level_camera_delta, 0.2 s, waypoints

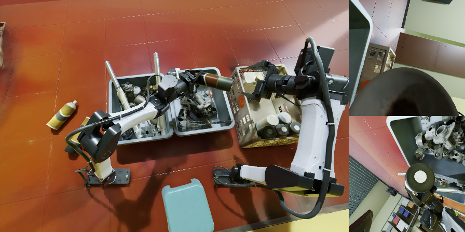R 279 468 330, -53 65 55, -23 51 -83, 87. L 124 561 410, 80 6 60, -9 -97 21, 56. Camera 818, 2 93 37, 100 -2 0

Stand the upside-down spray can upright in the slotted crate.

R494503502499497503501 L498477501503498495459
